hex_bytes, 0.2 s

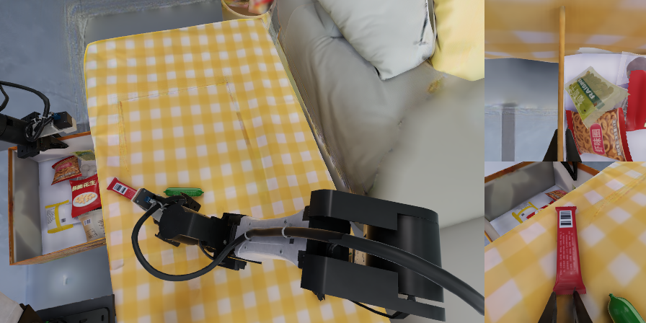R -141 599 97, -73 58 36, 44 0 90, 14. L -423 663 278, 40 91 13, 30 1 -96, 4. Camera 612, 9 93 35, 100 -9 0

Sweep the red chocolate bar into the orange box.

8CA7FB9247FE80F800DB8800800800800800800FFF
